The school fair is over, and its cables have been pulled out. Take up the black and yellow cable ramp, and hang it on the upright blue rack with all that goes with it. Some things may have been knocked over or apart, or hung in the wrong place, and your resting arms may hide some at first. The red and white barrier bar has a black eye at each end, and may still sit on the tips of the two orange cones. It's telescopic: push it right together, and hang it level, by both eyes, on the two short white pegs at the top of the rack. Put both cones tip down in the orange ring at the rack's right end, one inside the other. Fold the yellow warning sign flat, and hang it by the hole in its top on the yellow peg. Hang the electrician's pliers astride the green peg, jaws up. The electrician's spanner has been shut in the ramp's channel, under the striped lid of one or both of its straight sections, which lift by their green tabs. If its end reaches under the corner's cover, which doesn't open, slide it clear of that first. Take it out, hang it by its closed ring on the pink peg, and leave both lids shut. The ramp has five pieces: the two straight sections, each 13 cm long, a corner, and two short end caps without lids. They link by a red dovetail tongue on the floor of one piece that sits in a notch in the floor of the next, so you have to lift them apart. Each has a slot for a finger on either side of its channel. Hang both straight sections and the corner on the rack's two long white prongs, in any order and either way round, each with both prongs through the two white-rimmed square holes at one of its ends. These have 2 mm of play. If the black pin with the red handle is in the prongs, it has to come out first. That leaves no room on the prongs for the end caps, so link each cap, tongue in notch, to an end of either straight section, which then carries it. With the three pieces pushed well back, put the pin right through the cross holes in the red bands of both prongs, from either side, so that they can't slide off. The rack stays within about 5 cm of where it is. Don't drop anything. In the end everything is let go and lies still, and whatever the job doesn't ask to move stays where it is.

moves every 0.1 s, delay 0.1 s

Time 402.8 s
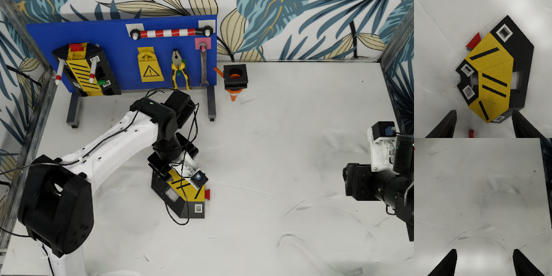C561 R578663317500582558600501499064 L476697330514599491428504430063

L496508492495502502500
L497506493495502502500
L497506492495502502500
L497506493495502501500
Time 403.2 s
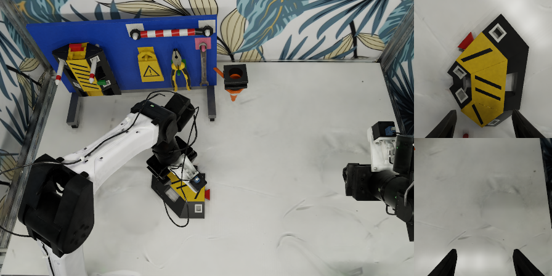C561 R578663317500582558600501499064 L476698330513599491428503430063

L498505493495502501500
L498503494496501501500
L499501495
L500499497
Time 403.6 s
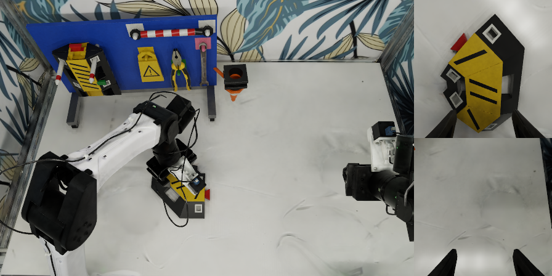C561 R578663317500582558600501499064 L475700328511599487427499431063

L501498499
L502498500
L502498500
L502498501
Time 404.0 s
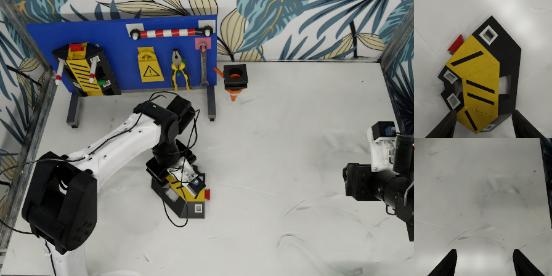C561 R578663317500582558600501499064 L475700327511598486427499432063

L502499501
L501499501
L501499501
L501499502
L501499502
L503504505503500498500
L506508508504499498500
L506509507504499498500
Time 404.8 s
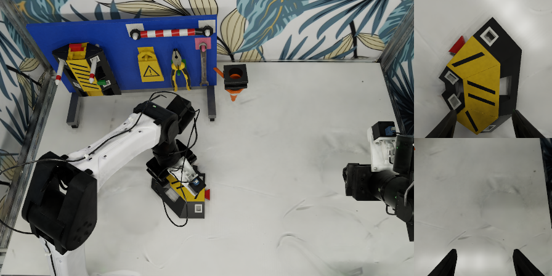C561 R578663317500582558600501499064 L475700328512598488427501432063

L504513503
L502516500
L501515499
L500515498
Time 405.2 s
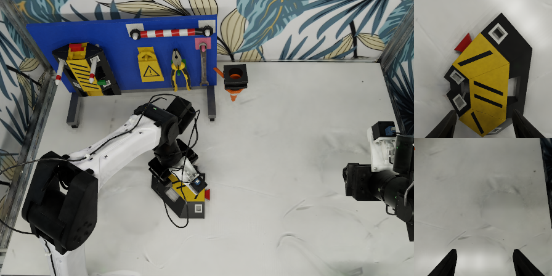C561 R578663317500582558600501499064 L476702329514599490427503431063

L499514496499499501500
L498515494498499501500
L498514493497500502500
L498513493497500502500
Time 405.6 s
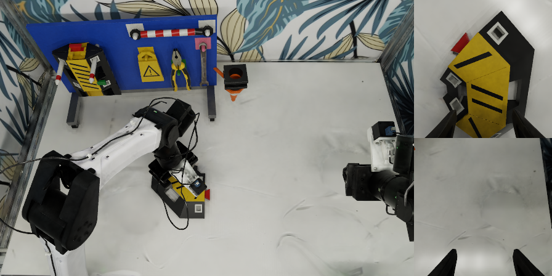C561 R578663317500582558600501499064 L476704329514599489427503431063

L499511495
L499509495
L499508496
L499507496
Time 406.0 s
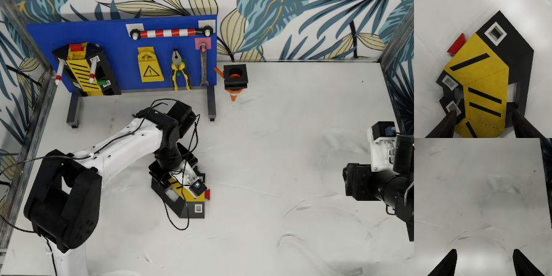C561 R578663317500582558600501499064 L476705328513598488427501431063

L499507496
L499507497
L500505498
hold
hold
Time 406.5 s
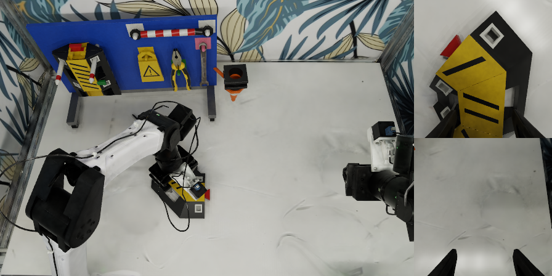C561 R578663317500582558600501499064 L475707327512598487427500431063

hold
hold
hold
L501502501501499499500
L502505502502499499500
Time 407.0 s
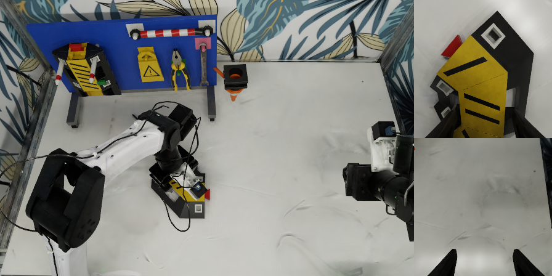C561 R578663317500582558600501499064 L476707327512598487428500431063

L503507502
L504507502
L503507502
L502509501
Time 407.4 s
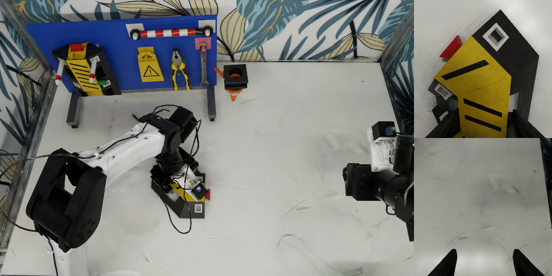C561 R578663317500582558600501499064 L476709327513598489428501431063

L501509500
L500509498500501501500
L500507498
L500504499
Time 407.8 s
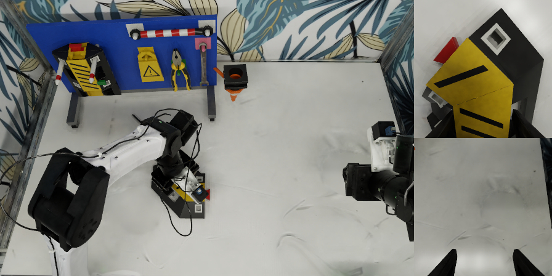C561 R578663317500582558600501499064 L476712326513598488428501431063

L500502501
L499501502
hold
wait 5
L499500501500500501474
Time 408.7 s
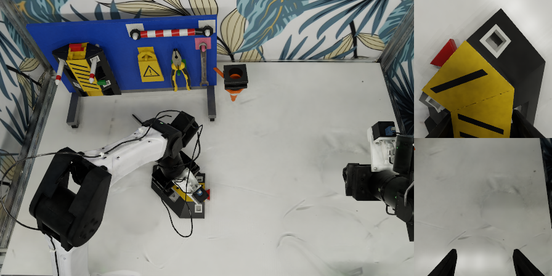C561 R578663317500582558600501499064 L476712326512598488428501431063

L500500501500500501474
L499500500500500501486
L499500500500500501486
L499500500500500501486
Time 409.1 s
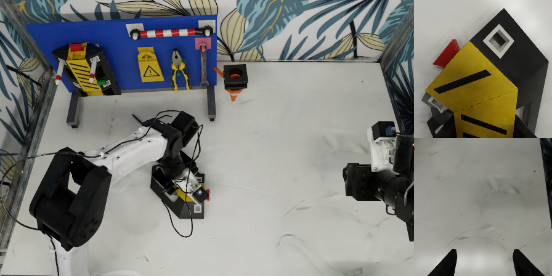C561 R578663317500582558600501499064 L476712326512599488428501431052

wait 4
L494491491496500503490
L489483483492500505490
L497466496498497500490
L510452513505494492490
L505441525516487484490
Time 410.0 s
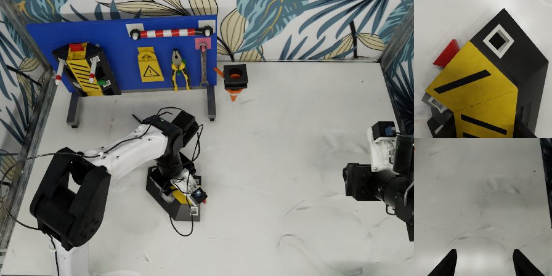C561 R578663317500582558600501499064 L475709325508599485428495431052

L496432528523481478490
L478432521525475475490
L470439517525473473490
L469448514524473473490
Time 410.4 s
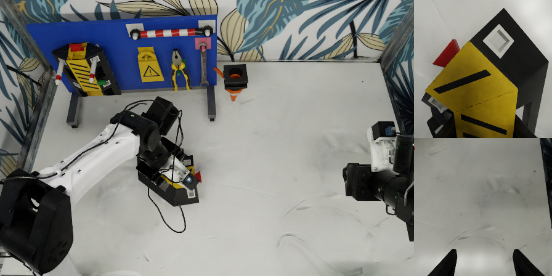C561 R578663317500582558600501499064 L467693330523597509446520418052

L471451514524473473490
L473448518527474472490
L474444520529474472490
L473438524532475471490
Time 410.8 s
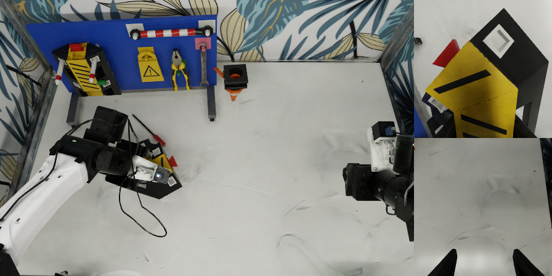C561 R578663317500582558600501499064 L452684331532588534478542412052

L474434527535477471490
L472431530539479472490
L471428531542480473490
L471425533546483474490
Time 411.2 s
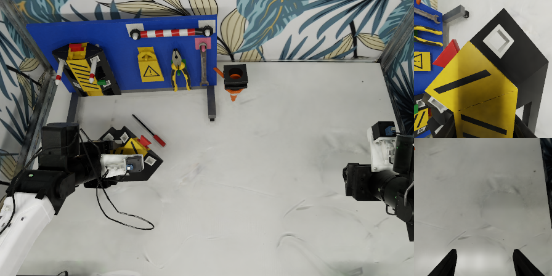C561 R578663317500582558600501499064 L439674335534569564514563424052

L471420534550485476490
L471417533553487478490
L471412531556488480490
L470419527555489482490
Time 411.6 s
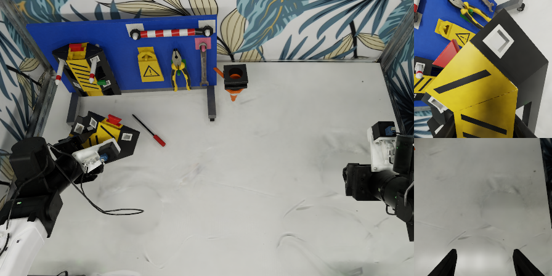C561 R578663317500582558600501499064 L427667343526540588543576452052

L470427523552489484490
L470439518548489485490
L471445514544489486490
L473449512541489488490
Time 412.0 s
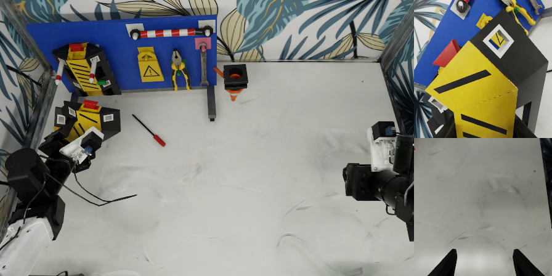C561 R578663317500582558600501499064 L419666351518517597560576476052

L475451511538490490490
L480457510532492494490
L484462509526495497490
L489458506524497500490
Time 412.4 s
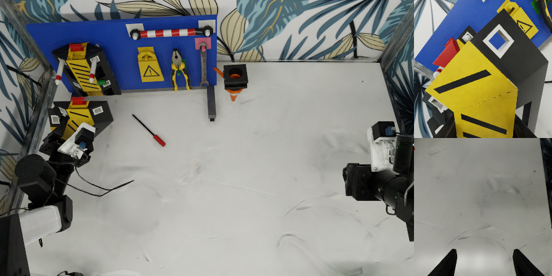C561 R578663317500582558600501499064 L412672357509506599570571489052

L492456506523498501490
L494453508523499503490
L494452509522500504490
L494455509521500504490
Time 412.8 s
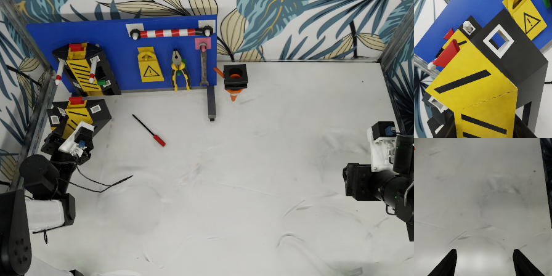C561 R578663317500582558600501499064 L410674360508504600571570492052

L494458509520500504490
L493462510518500503490
L493464511517500503490
L494460506517500503490
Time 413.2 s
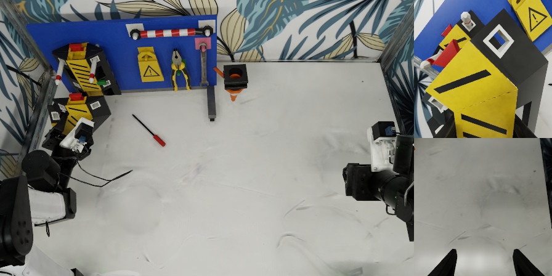C561 R578663317500582558600501499064 L409676364507504600571570492052

L496457502518501504490
L498455499518501504490
L498455499518501504490
L499455499518501504490
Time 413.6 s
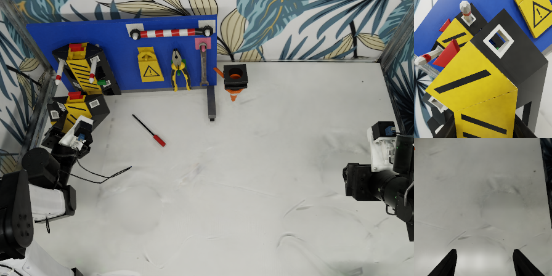C561 R578663317500582558600501499064 L408677365507504600572569493052

L499455499518501504490
L500458498517501504490
L501463497515501503490
L502470497512501503490
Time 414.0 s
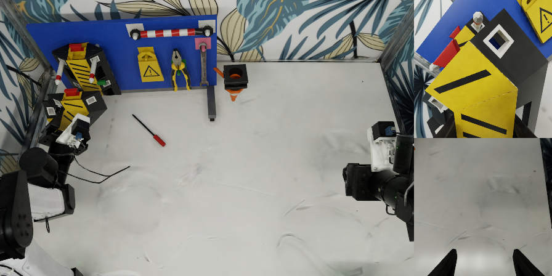C561 R578663317500582558600501499064 L407672365506496600571571498052

L502475497510501502490
L501481498507500502490
L501487498505500501490
L500494499
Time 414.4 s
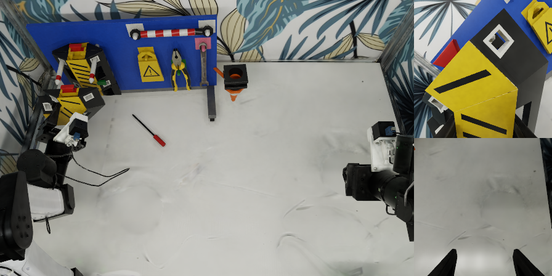C561 R578663317500582558600501499064 L408666365508488599570572503052

hold
L500503501
L499504501
L499504501
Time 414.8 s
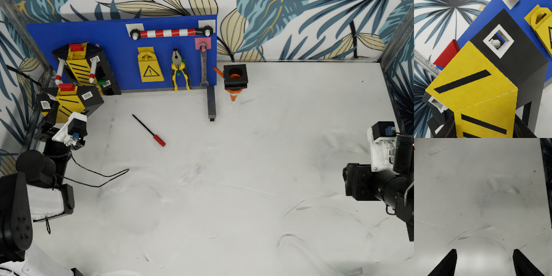C561 R578663317500582558600501499064 L408665365508487599569572504052

L500504501
L500504501
L500504501
L500503500
L500503500
L500503501
L500503500
L500502500
hold
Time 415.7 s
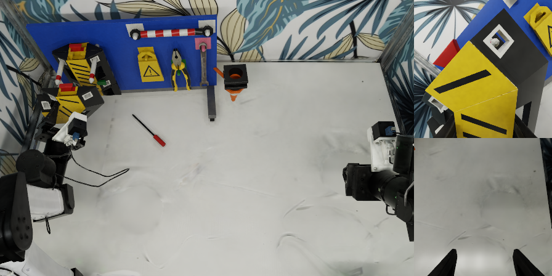C561 R578663317500582558600501499064 L408665365508488599570572504052

hold
L500501503
L501501506
L501501506
L502502508
L501506509
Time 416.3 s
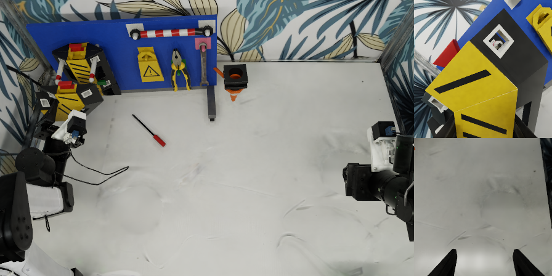C561 R578663317500582558600501499064 L407664366508486599569572505052

L501508508
L502509509
L502509509498499499490
L502508508
